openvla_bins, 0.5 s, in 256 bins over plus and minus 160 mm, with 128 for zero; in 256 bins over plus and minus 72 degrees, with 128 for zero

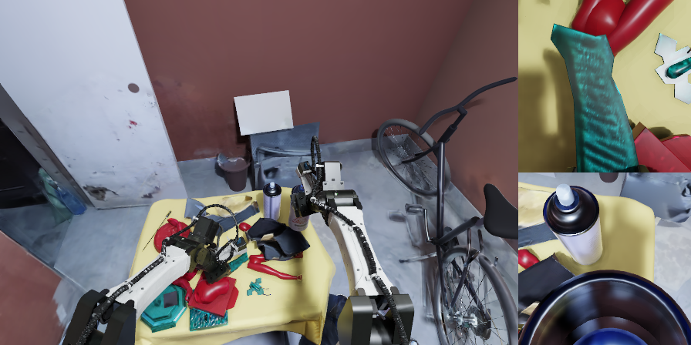R 137 87 814, -23 9 97, 94 -25 24, 67. L -107 305 830, 36 49 79, 47 63 -61, 33. Camera 889, -2 -70 -72

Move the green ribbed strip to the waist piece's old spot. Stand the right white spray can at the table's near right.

138 238 71 124 138 137 151 97 126 183 125 154 152 60
